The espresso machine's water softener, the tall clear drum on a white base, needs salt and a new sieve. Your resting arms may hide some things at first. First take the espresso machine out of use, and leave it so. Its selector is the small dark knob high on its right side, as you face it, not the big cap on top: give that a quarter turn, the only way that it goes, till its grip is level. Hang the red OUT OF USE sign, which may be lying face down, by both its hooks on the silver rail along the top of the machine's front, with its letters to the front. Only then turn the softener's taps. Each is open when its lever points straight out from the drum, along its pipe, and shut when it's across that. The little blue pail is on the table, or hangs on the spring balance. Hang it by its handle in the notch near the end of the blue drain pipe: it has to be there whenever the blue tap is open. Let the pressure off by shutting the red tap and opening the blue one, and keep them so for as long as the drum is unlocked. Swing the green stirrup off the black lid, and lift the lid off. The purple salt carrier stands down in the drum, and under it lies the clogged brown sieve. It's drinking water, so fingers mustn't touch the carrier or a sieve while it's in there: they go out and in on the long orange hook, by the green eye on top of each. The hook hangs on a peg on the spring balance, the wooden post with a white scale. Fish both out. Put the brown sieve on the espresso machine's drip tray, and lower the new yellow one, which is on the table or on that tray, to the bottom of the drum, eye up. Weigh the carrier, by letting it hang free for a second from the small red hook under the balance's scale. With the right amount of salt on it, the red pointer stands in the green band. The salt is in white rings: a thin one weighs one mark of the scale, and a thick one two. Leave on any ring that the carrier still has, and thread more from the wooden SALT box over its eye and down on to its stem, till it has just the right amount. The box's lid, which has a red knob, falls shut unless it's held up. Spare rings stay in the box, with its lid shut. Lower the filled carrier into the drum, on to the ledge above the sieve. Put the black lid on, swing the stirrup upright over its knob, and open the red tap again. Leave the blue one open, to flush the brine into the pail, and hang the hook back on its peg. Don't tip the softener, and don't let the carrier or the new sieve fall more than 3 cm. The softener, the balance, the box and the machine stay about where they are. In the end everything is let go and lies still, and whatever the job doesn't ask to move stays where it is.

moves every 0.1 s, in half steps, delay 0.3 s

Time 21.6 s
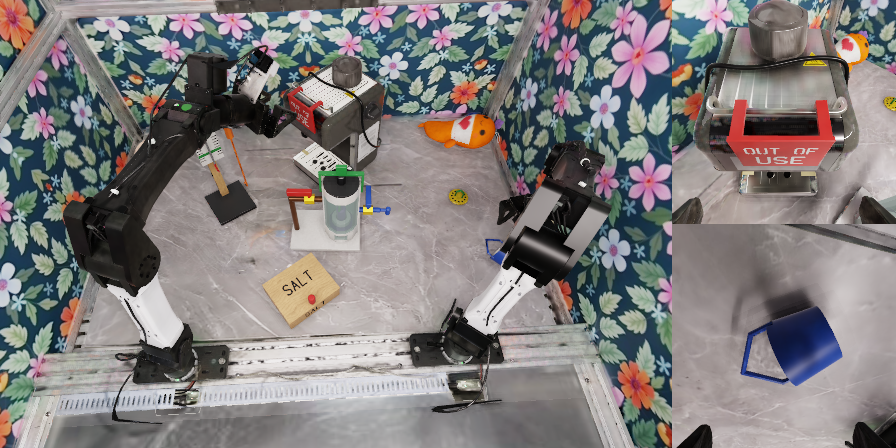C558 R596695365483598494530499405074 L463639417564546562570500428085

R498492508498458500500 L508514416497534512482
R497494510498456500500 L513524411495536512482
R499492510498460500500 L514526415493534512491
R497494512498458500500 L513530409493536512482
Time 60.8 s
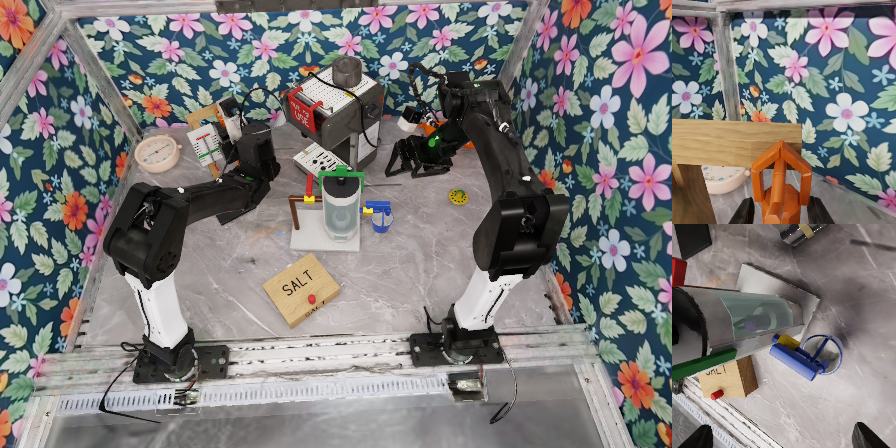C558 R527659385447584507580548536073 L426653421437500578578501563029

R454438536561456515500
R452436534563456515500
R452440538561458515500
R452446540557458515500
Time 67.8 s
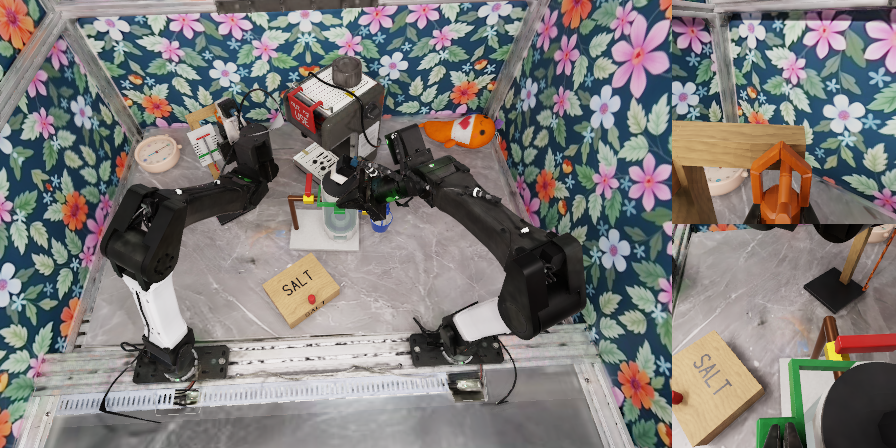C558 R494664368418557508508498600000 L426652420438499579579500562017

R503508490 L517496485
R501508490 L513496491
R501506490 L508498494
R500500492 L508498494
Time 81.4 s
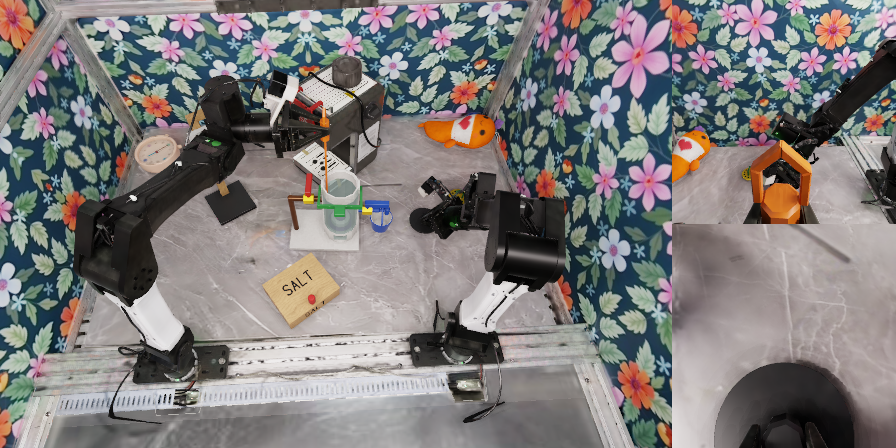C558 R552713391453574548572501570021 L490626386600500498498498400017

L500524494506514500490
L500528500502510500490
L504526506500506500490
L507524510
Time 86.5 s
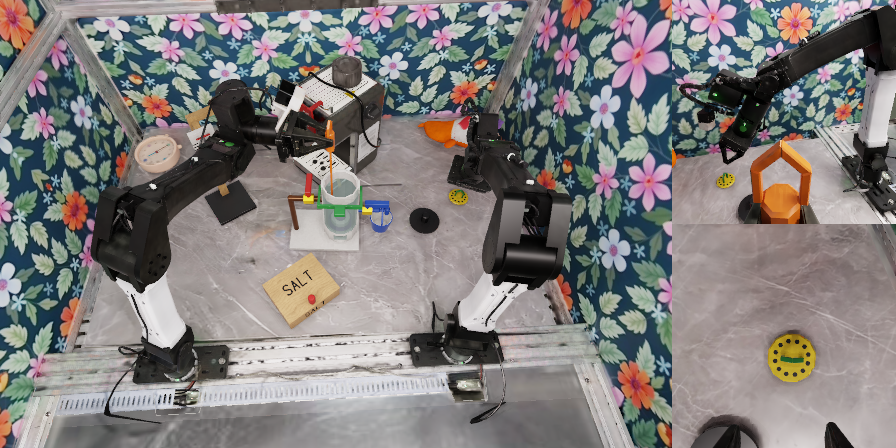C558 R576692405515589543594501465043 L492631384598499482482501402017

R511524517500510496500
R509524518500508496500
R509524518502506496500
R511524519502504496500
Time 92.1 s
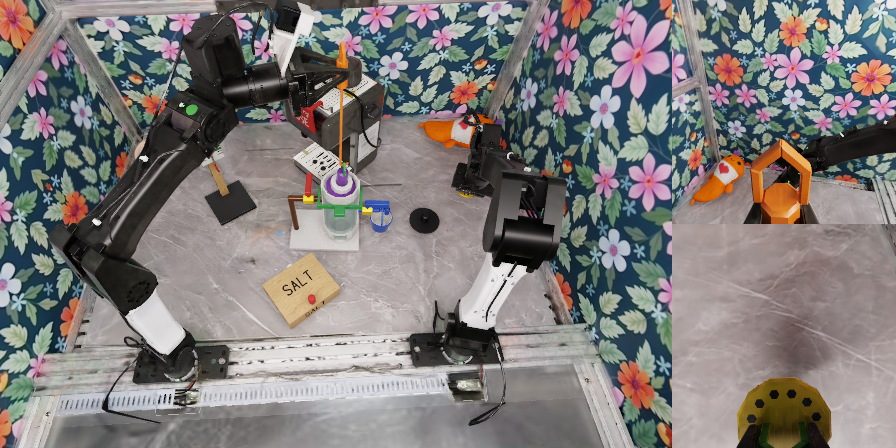C558 R582703407514590542595500469023 L497589382595500530530500405017

R484490463500464500490 L411466509500470498490
R484490459500464500490 L404466497508472494490
R484490453500462500490 L401472485512474493490
R483490449500460500490 L399486487512474493490
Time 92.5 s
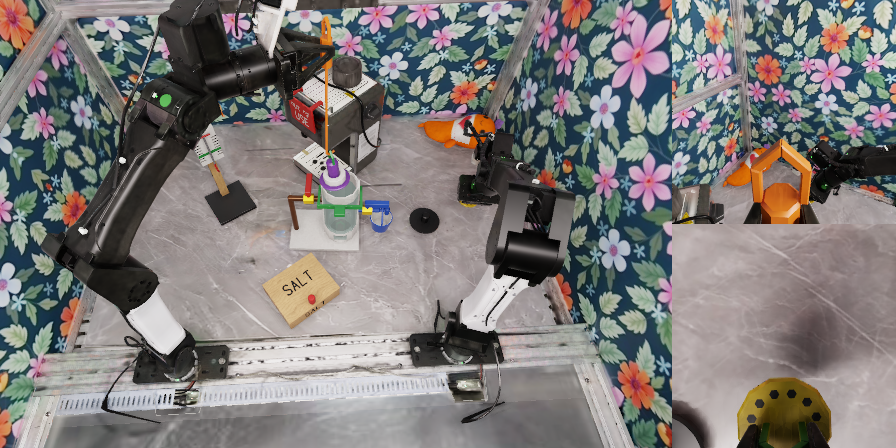C558 R581702400505591541599500489023 L490584386588505548548497412017

R481490449500458500490 L400486491516474491490
R477490449500456500490 L404488495519474489490
R477494449500458502490 L408486493521474489490
R473494447500456502490 L408482493523474489490
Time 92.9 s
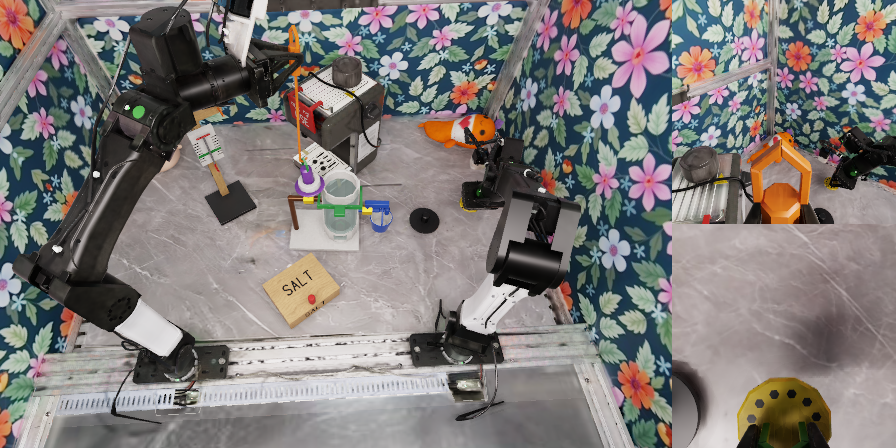C558 R581701396499591542600499503023 L479588386581508558558495419017

R471494446500456502490 L406478491523474489490
R467496446500458502490 L411478487522476491490
R463496446500456504490 L411482487522476491490
R459498444498456504490 L410486489522476493490
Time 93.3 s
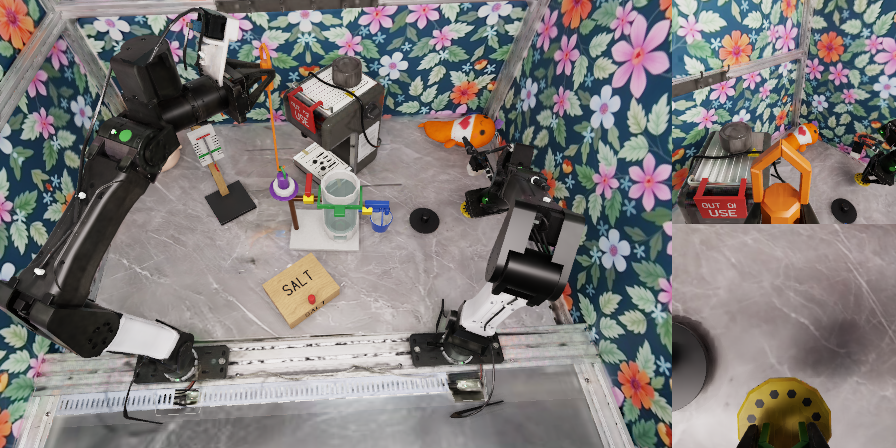C558 R581700391493591541598499521023 L466596388573510568568495427017

R459498446498458504490 L414486490520476493490
R449500443498456504490 L416488490520478493490
R439502441498452504490 L417492486520480493490
R439502445498456506490 L427490484520484495490
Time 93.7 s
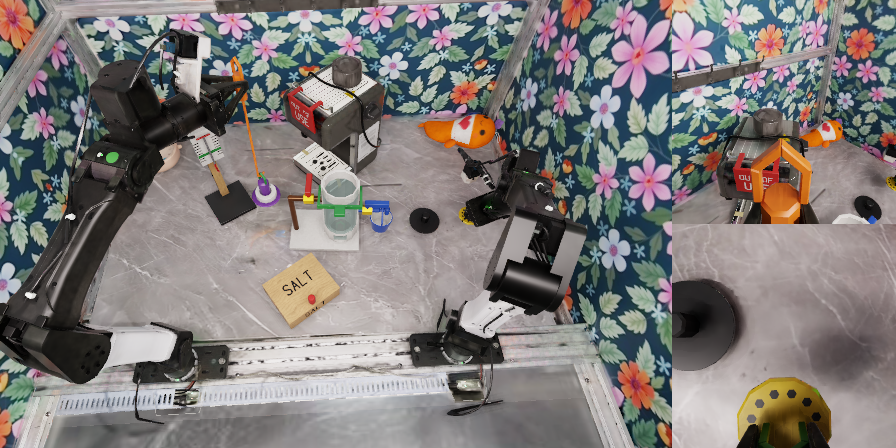C558 R578699384485591539591498541023 L452602389563509577578496437017

R433504446498456506490 L427490484520484495490
R425506448498456506490 L429488484522484495490
R421506448498458506490 L429490484522482497490
R415508445498458506490 L427492484522482497490
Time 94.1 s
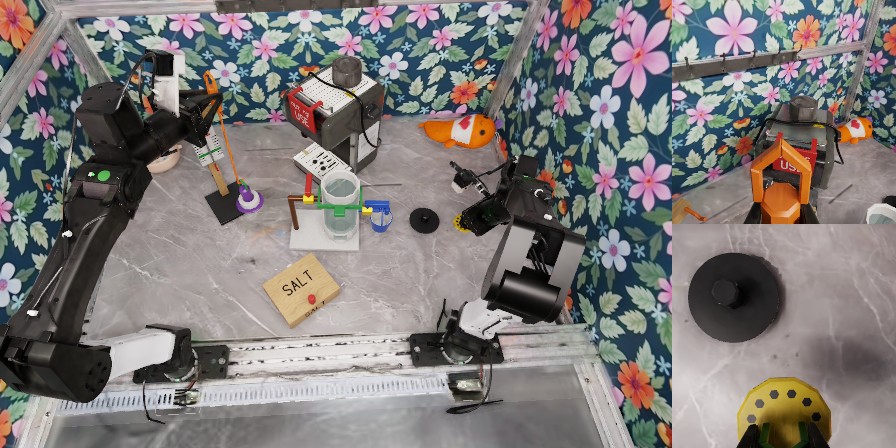C558 R573698379478591535582498557023 L439609390553509584585496447017

R407508445498458506490 L427492486522482497490
R407510447496460506490 L427490486520482499490
R408510451498462506490 L429492486520482499490
R412510455500466506490 L429492486522482499490
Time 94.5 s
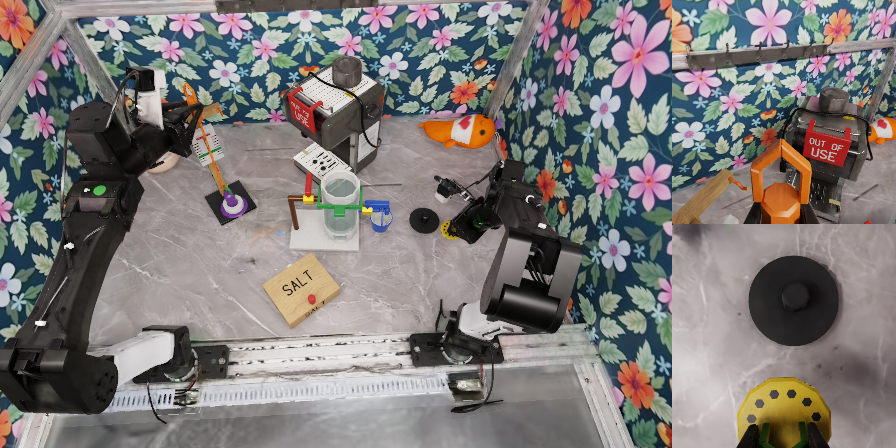C558 R564699374472591530570497572023 L427616391543508590590497457017

R416510460500468506490 L433494486522482501490
R418510462502468504490 L431494488520482501490
R420510462500470502490 L430494490520482501490
R422514456498470500490 L430494490520482503490
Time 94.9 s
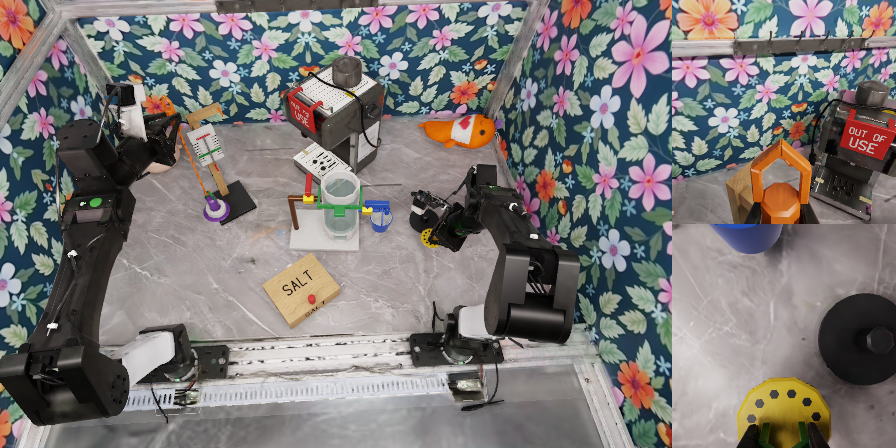C558 R551700369467591524554497584023 L415623391532508594595497468017

R426516456496472500490 L430500492518482503490
R428520454496472500490 L430502494518482503490
R428522454494472500490 L428506498516482503490
R424516458496472500490 L438514499516484503490
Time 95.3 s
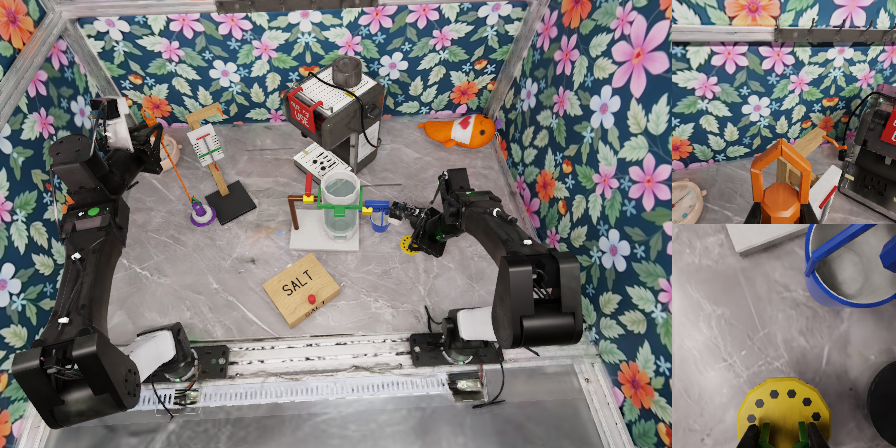C558 R538701364462591518537497593023 L403629392521508597598497479017

R420510464498472500490 L450516495516486503490
R423504470502474500490 L460512492518488505490
R428510464498472502490 L474502491520492505490
R432514458496472502490 L482494491520494505490
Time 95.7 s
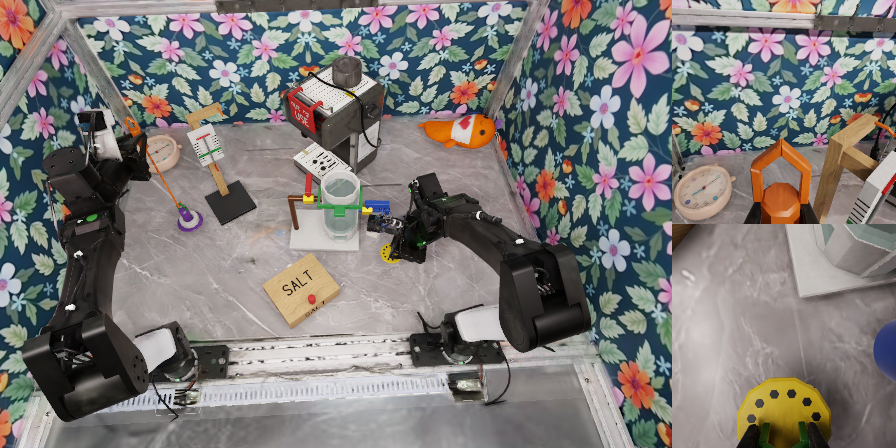C558 R525703359459591511519497598023 L392637393511509599599496490017

R446514461494476502490 L490486491518496505490
R461518472496484502490 L492472494518496505490
R475520485498492504490 L496460494516496507490
R483514489 L494474492512496503490
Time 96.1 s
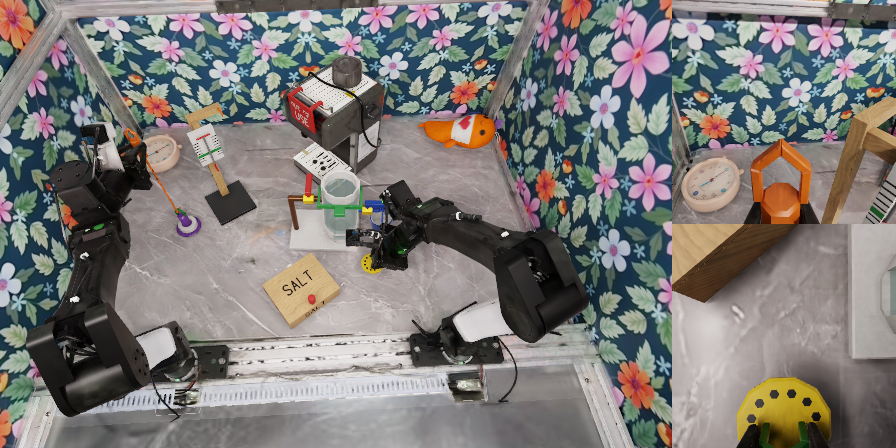C558 R514705353459591502502499600023 L389643393508507599600497492017

R489510487 L491488489510496501490
R495508484 L491496489510496501490
R499510480 L493506490510498501490
R499510478494498500490 L492512492508498500490
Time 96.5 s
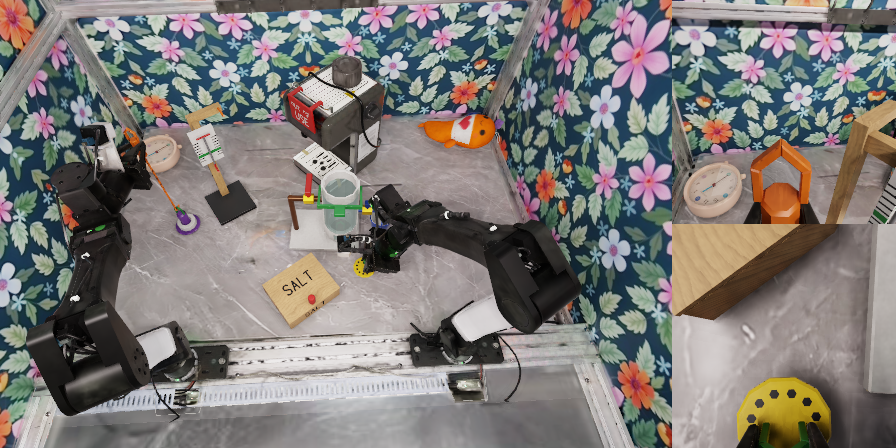C558 R510707353458591501497498600023 L389642393508505600600498492017

R499510478494498500490 L492514492508498500490
R501508480494498500490 L492504492508496500490
R501504486 L493504490508496500490
R500500492 L492512492506498500490
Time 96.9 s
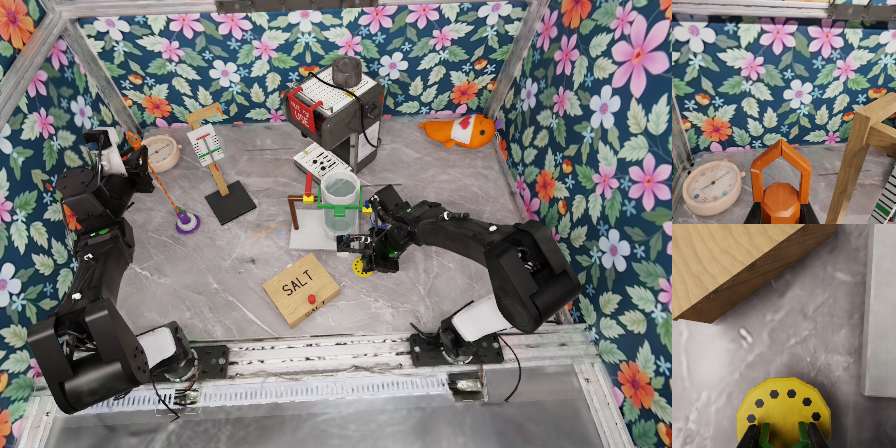C558 R509707352458591501497498600023 L389645393508505600600498492017

R498498494 L492512492
R498498496 L492506494
L494502494502496500490
L494496494
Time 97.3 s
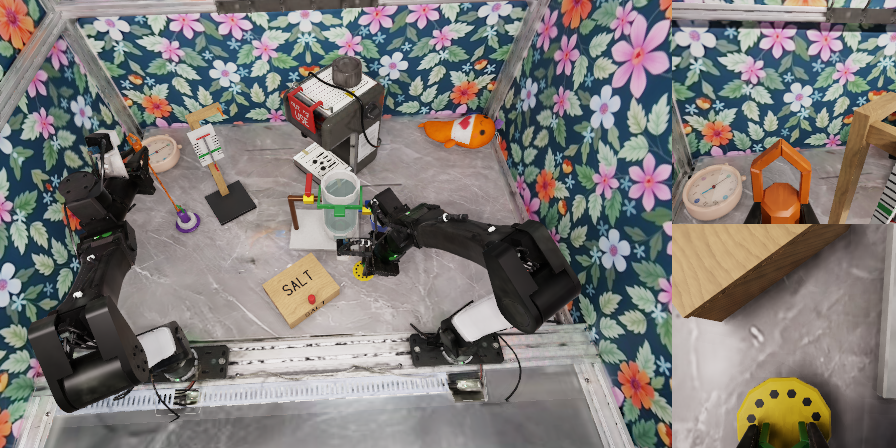C558 R509708351458591499497500600023 L389645393508501600600500492017

L496492496502498502490
L494492494
L494492494
L494492494
L494492494
L494494494
L494492496
L496494496
L496494496
L498494496
L496494496
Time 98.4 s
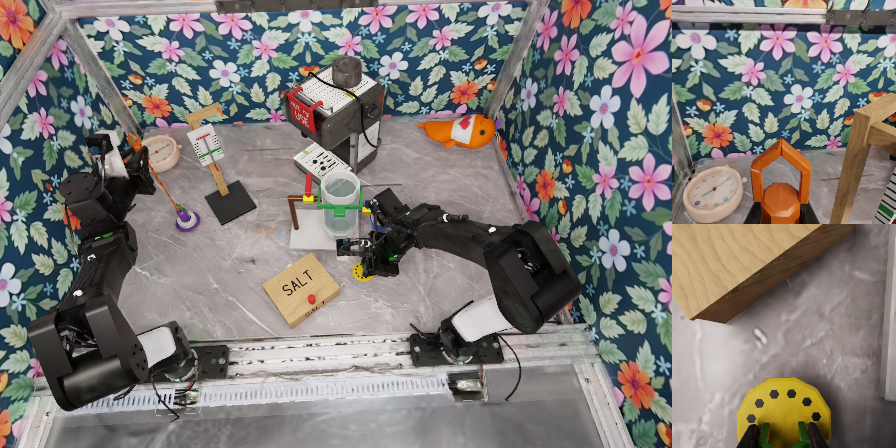C558 R509708350458591498496500600023 L389645393508501600600500492017

L498494498
L498496500
hold
hold
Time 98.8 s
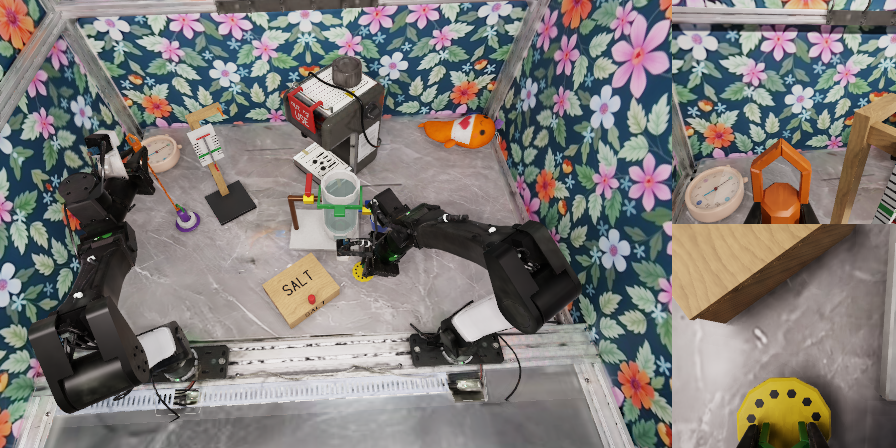C558 R509708350458591498496500600023 L389645392507501600600500493017

R502518498 L502500496
R504536494498502498490 L502504492502498500490
R504540496 L507504484504498500490
R498536504 L511508475
R493518514504500502490 L510516462
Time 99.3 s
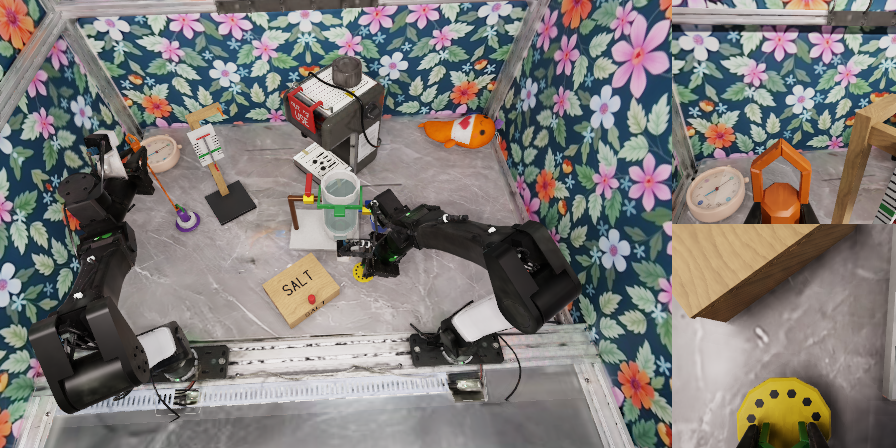C558 R510709349458591498496501600023 L388645392507500600600500493017

R489504517506500502490 L506520454500502498490
R491500516 L500496452500502498490
R493500512 L500468454502504498490
R493502512504500500521 L506444466500506498490
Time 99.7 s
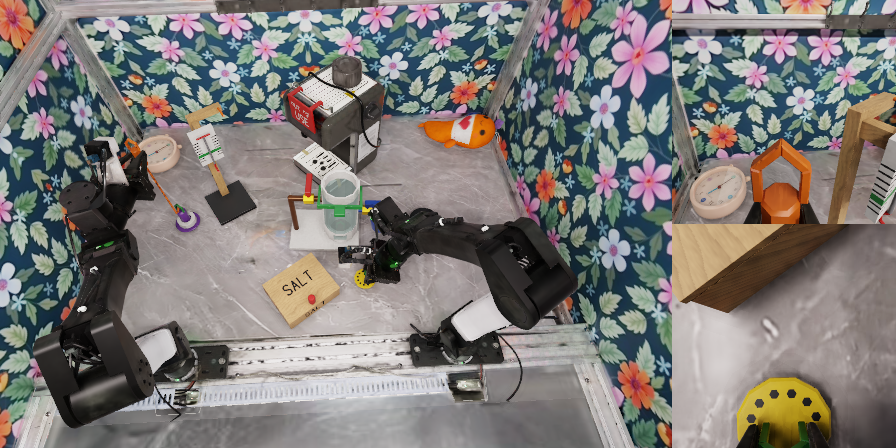C558 R511714348459591497497502600023 L389645388505498600600502495017

R495502512502500500521 L509428478496508496490
R495502512502500500518 L510446493494508494490
R495502512 L532460496492514494490
R495500512 L552476495488520491490
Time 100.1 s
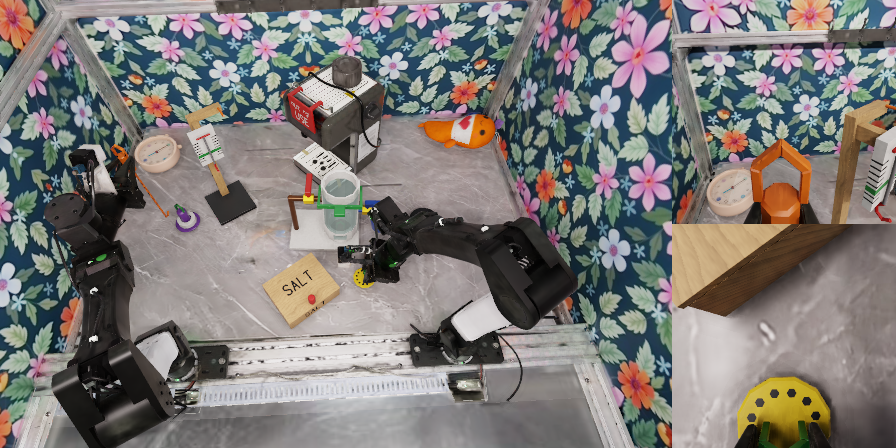C558 R510713348458591498496501600033 L388638380503494600600504497017

R495498510 L560472495488524491490
R497496510 L576464494492528496490
R498496508 L585470492492532496490
R500498506 L592478493490534495490
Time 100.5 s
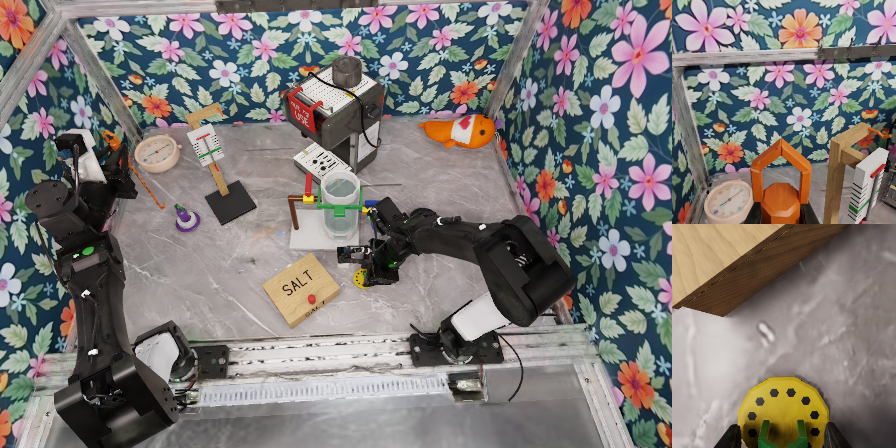C558 R510714349458591497496501600043 L391628379507495600600504493017

L568488496492526496490
R502494504502500502500 L568488500492524498490
R500488504 L576488504490524497490
R500486502502498504500 L580484506490524497490
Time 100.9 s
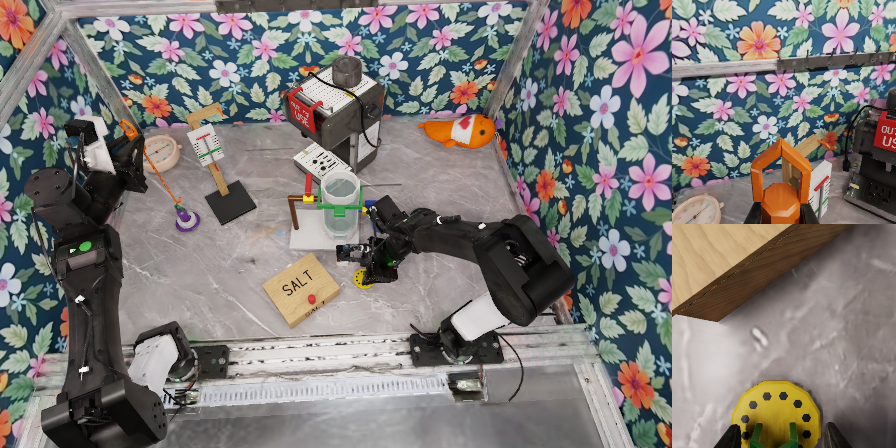C558 R509714350458591498496500600043 L402622378520495598598504480017

R506470502 L580478504492522500490
R514460499 L574484506492520500490
R518446495 L580488508492520500490
R515458491 L556494509492514500490
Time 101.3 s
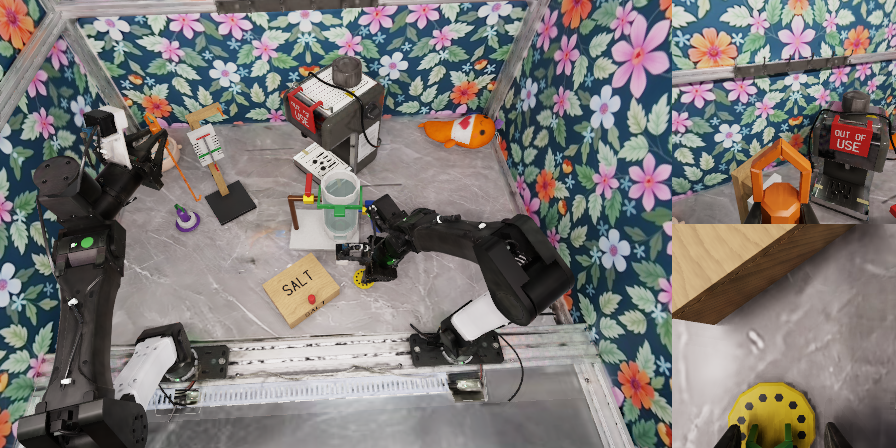C558 R509713350457590499496500600043 L416617377536496593593504464017

R519456485 L558492507494512500490
R525454483494496502500 L566488507496512500490
R531440486 L584482506496514500490
R523452485 L560486507498510500490
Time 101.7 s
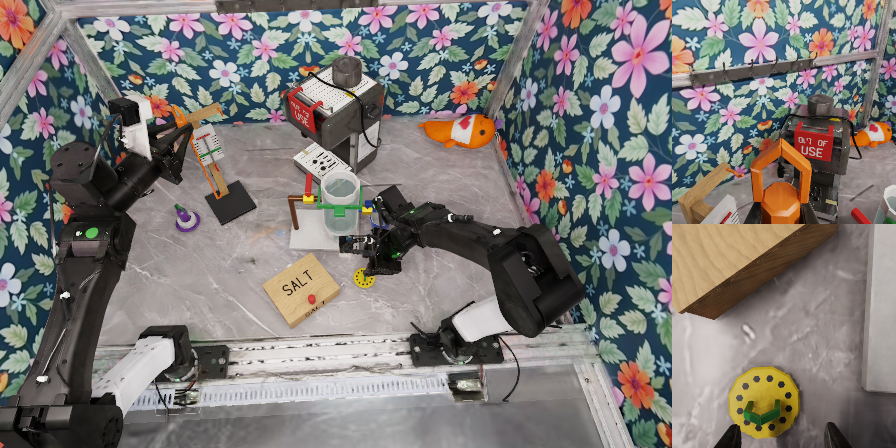C558 R511706352456590501497497600043 L428614377547498588588503453017

R533454486494496504500 L554482511500506500490
R545458488492496504500 L557484515500506500490
R556448499494496506500 L580468508504512498490
R540454494496492506500 L562468507504508498490
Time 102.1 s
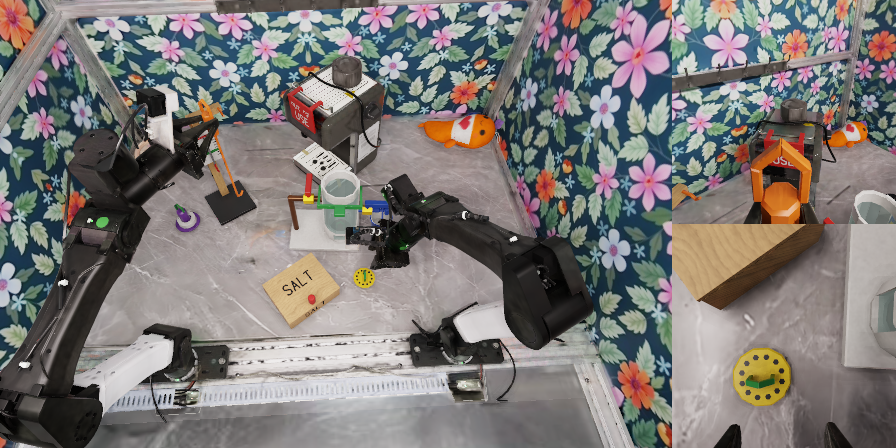C558 R514699353456590502497496600043 L440612378554499584584502446017

R540456494494490508500 L562472509504506498490
R544458494491488510500 L568472510502508496490
R556454505489490511500 L586472508502512496490
R538470496489490509500 L562476509502508496490
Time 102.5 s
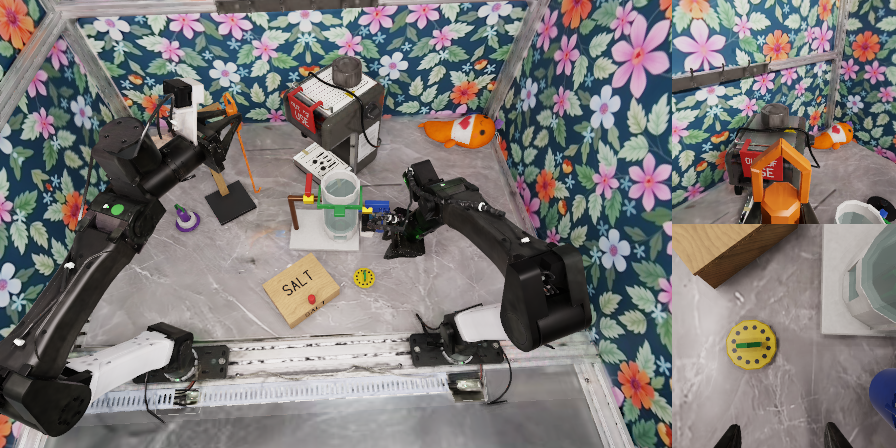C558 R522692357454589503499496600043 L451610379559500580580502441017

R528472499489486513500 L562476509502508496490
R524470509489486517500 L568470508502510496490
R530462532491488522500 L588464507502514494490
R519470519491490520500 L568474506502512496490
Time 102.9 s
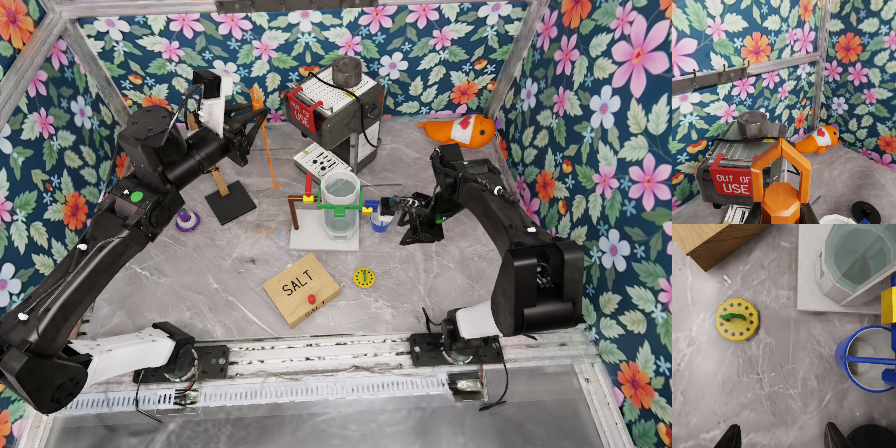C558 R530686362452588503499496600043 L462608380564501577577501436017

R507476520491488522500 L566486507498510498490
R500476530491488526500 L572488506496512498490
R501476550490490530500 L590486503496514498490
R497484560490492530500 L584488502496514500490
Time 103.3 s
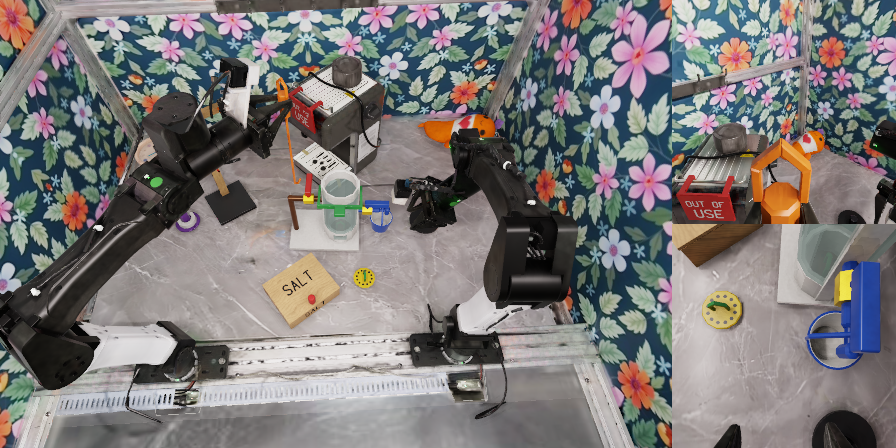C558 R536682371446584501496497600043 L473605381569500573572501431017

R485490557490490532500 L570490504498512500490
R475492555490490532500 L558486505498510498490
R461504548490494530500 L546490502498508498490
R450512541491496526500 L536496500498508498490
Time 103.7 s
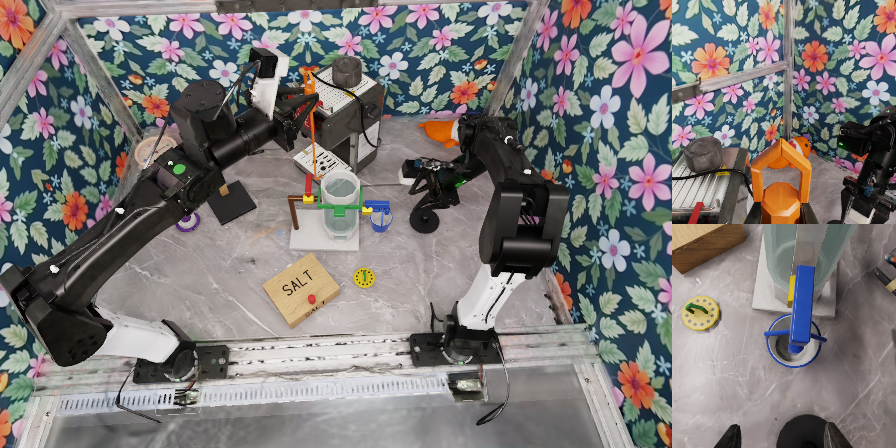C558 R537680383438579498492497600043 L485602382574500568568501426017

R442516535493496524500 L528502499496506500490
R444512531495496520500 L524504499
R449516521493498516500 L522502497
R459518512491500514500 L520506497
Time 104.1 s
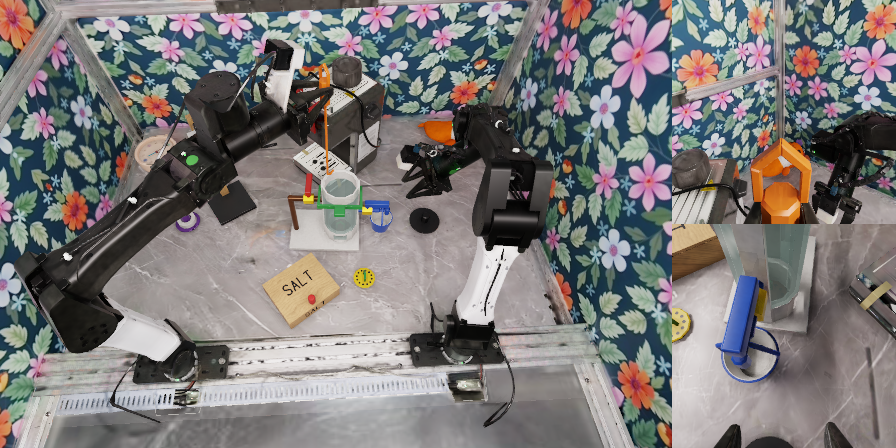C558 R534683393431572494489497599043 L490600383576499565565501424017

R464518506489502511500 L518508499
R468516504489502509500 L516508499
R470514500490500507500 L516506499
R474510497490500507500 L514506499
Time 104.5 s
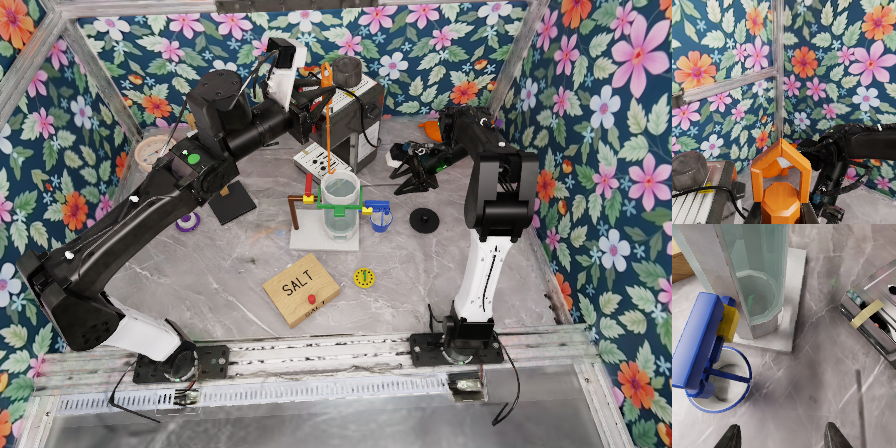C558 R528686398427568493486495599043 L491599382576499565565501424017

R476508497490500507500 L508504498
R476506497490502507500
R474506499489502509500
R474506499489500509500
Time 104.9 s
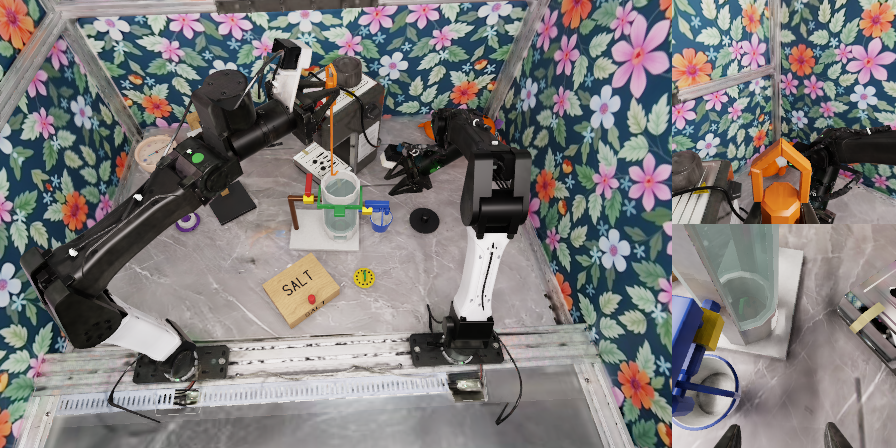C558 R525689400427568492486496599043 L493600382577500564564501423017

R478506495490500507500
R484502493490500507500
R487498489492502508500
R487498489490502507500
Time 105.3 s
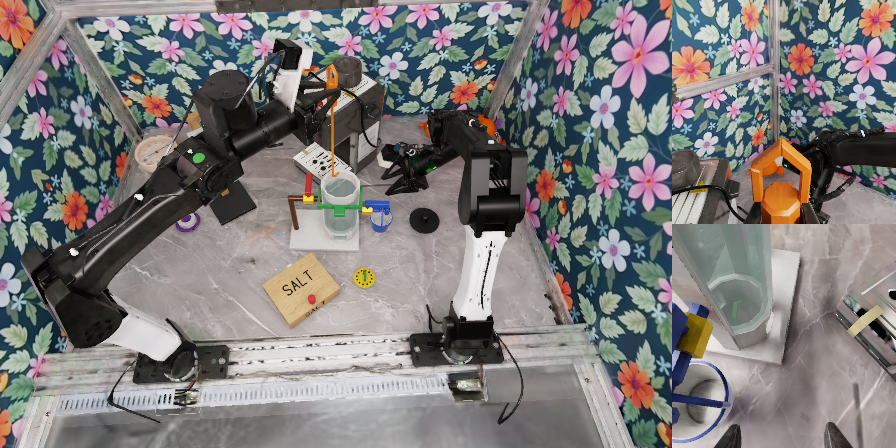C558 R523690401426567492486496599043 L493600382577500564564500423017

R487498487490502507500
R487498485490500505500
R489500485490500505500
R493502486492500504500
